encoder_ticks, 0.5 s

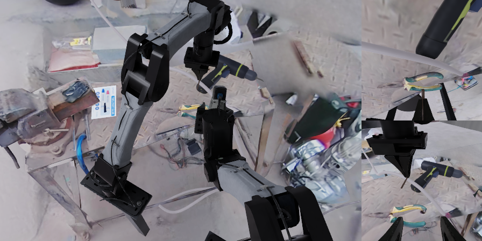R joints 45 82 31 31 18 8, 321 53 142, 84 43 -32, 44 -90 -4, 51. L joints -6 130 127 -90 2 -25, 423 149 118, -6 -2 -100, 32 -95 0, 3. Camera -104 -88 771, 45 27 -85, 51 -86 0
2565,2984,2402,2405,2248,2143,51,1976,3532,3496,1022,2067,1766,3

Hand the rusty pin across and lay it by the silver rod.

2582,3169,2438,2583,2255,2109,48,1958,3521,3494,1045,2050,1653,0
